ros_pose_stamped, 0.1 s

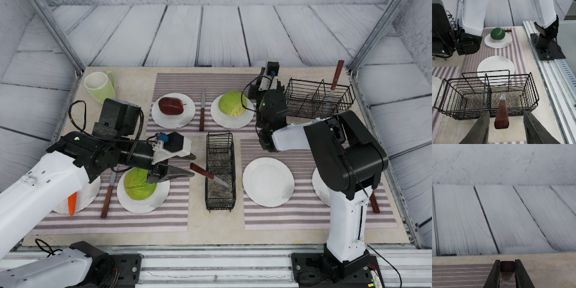R 553 -159 175, 99 -8 10, -8 -100 1, 16. L 214 62 209, -2 -88 -48, -100 4 -2, 40. Camera 1 4 712, 47 -1 -88, -1 -100 0
right_pose: {position: {x: 0.5527, y: -0.1591, z: 0.1746}, orientation: {x: 0.672, y: -0.026, z: 0.739, w: 0.033}}
right_gripper: {position: 0.0157}
left_pose: {position: {x: 0.2138, y: 0.0620, z: 0.2093}, orientation: {x: 0.592, y: -0.623, z: 0.361, w: 0.362}}
left_gripper: {position: 0.0395}

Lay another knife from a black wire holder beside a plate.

right_pose: {position: {x: 0.5318, y: -0.1569, z: 0.1566}, orientation: {x: 0.678, y: -0.026, z: 0.733, w: 0.037}}
right_gripper: {position: 0.0113}
left_pose: {position: {x: 0.2184, y: 0.0646, z: 0.1970}, orientation: {x: 0.613, y: -0.614, z: 0.349, w: 0.354}}
left_gripper: {position: 0.0398}
